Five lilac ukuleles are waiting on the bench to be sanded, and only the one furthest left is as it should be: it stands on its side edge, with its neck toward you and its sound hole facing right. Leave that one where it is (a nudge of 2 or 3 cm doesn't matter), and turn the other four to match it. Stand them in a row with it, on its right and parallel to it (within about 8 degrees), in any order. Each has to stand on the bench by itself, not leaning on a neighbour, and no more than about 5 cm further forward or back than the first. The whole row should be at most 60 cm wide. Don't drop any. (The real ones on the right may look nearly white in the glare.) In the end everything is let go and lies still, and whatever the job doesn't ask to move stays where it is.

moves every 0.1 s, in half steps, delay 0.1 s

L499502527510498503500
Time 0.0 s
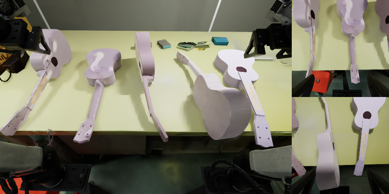C548 R587557346501589546600500498094 L414556346500588548600500499094

L498506554518496506500
L502528580524494506490
L508540597526494505490
L518570605526492505495
L527588612528492504500
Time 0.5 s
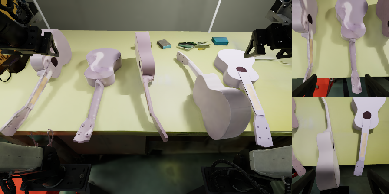C548 R587557346501589546600500498094 L416564355500585552600501498085

L534604612530490503500
L537604612536490503500
L539600603540488501500
L541592597544486499500
L540574586548486497500
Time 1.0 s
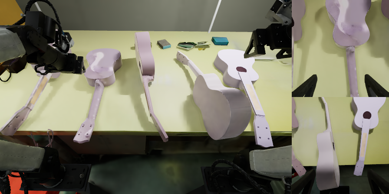C548 R587557346501589546600500498094 L425592368499582557600503497085

L537560579552486495500
L534552564549486492500
L532550550545486491500
L526546532536488493500
L518542522528490494500
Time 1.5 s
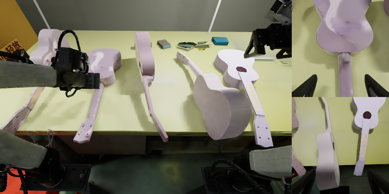C548 R587557346501589546600500498094 L433614373499572569600502500085

L510538510515490497500
L506538499506492499500
L503522500504494498500
L500508503506494499500
L498496509507494498500
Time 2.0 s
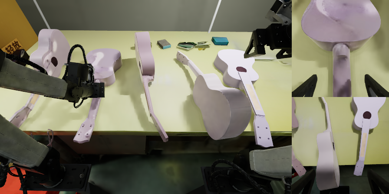C548 R587557346501589546600500498094 L436624372498571570600501501085

L498494509507494498500
L499498507506494499500
L499498507506494499500
L499500504
hold
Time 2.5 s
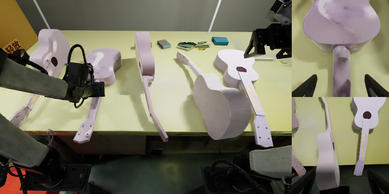C548 R587557346501589546600500498094 L436624373497570572600500503085

hold
hold
hold
hold
hold
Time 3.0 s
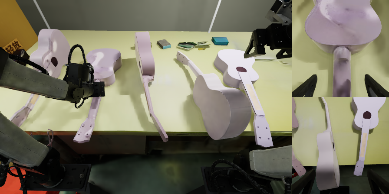C548 R587557346501589546600500498094 L435623373496569572600500505085

L500486530507502498500
L501472561516504495500
L499484573516504495500
L500488578518504496500
L500502563511504499500
L502512550506504499500
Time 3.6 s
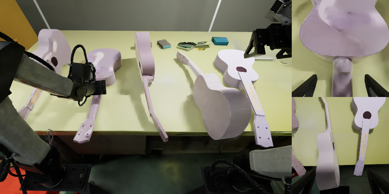C548 R587557346501589546600500498094 L435627379496567574600500506085

L503508538503506500500
L501504531503506500500
L503504520503506500500
L503510512500506500500
L502502514
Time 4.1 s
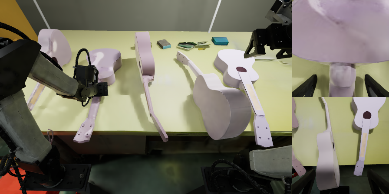C548 R587557346501589546600500498094 L435633381495569572600500506085

L503496512
L503494512
L503494512
L503494512
L503494512
L501494511
L500494510
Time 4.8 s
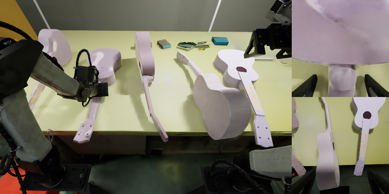C548 R587557346501589546600500498094 L435634382496569572600501505085

L499494507
L502496504
hold
hold
hold
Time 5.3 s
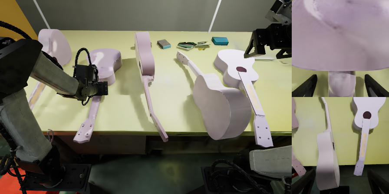C548 R587557346501589546600500498094 L435633383497569573600500504085

L500502497499500502460
L500502497499500502460
L500502497499500502460
L500502497499498502460
L498502499499498502460
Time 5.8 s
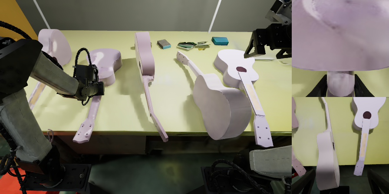C548 R587557346501589546600500498094 L435633383498569573600500503045

L500502497499498502460
L498502499500498500460
R492464507517504498500 L502458514511498499490
R485426513534506496500 L504414528522496497490
R464394510548506499500 L510374543533494493490
R451364505562506502500 L516338558547492488490
R438350492565502507500 L533292571569486470490
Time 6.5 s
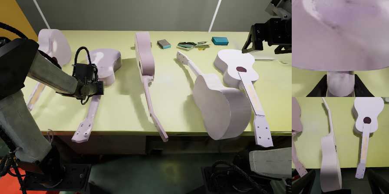C548 R583552347500584554600501499094 L436630382498570572600500503045

R434348484563498510500 L546252578588480452490
R443366486555498514500 L567228564597486436490
R451382488549498518500 L584212552605492427490
R460392489545500520500 L597208525607508431490
R459388488546500523500 L604214497605520439490
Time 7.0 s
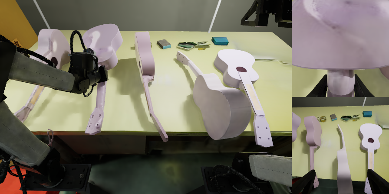C548 R569531344491564576600507506094 L447606388508547588597476504045

R455378483548498527500 L608240462598532455490
R453372479548496532500 L612260437592542465490
R454372477546496535500 L615276417587548476490
R453376479545494537500 L615282404583552481490
R452380483541492539500 L610266393586552483490
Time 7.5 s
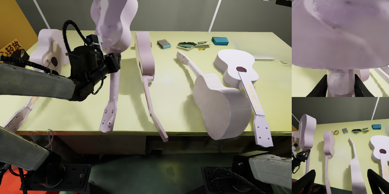C548 R558516341476547585597520516094 L469581382532514594589462475045

R455382486539492541500 L605250384590554481490
R457384487535492542500 L595258377589552483490
R457386487533492543500 L587270375586550483490
R458390483530490543500 L579288374581548484490
R458394483527488544500 L577298375576546483490
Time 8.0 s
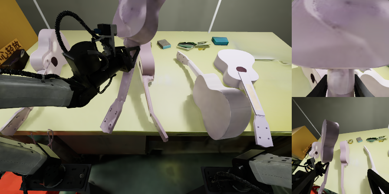C548 R547503338460528587588537529094 L491561365562492578574473439045

R466408482523490538500 L560310382571540479490
R472418481520490533500 L548318393567534476490
R481438485514494524500 L533366422547526481490
R487454490511496516500 L524410446530520488490
R496460492510498513500 L508420461525512487490
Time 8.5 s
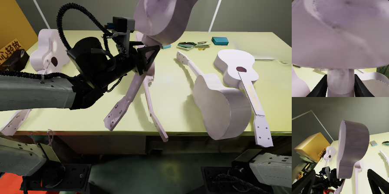C548 R539494334448517584579548539094 L506552352579484559558486420045

R502462494511502511500 L500420470524508486490
R504464495511502511500 L495414474525506481490
R504464495511502509500 L492408474526506480490
R504466498511502509500 L494404472527506478490
R504466498511502509500 L492404474527506478490
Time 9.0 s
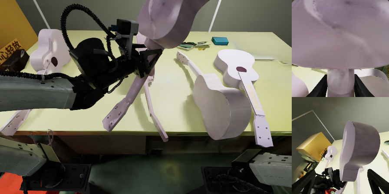C548 R538494335447517583578549539094 L508554351581487558556487418045

R505466496511502509500 L492406474526504480490
R505472496508502506500 L490414477524502478490
R504482495506502505500 L487426480522502482490
R502492497 L489444489517500485490
L491466495510500490490
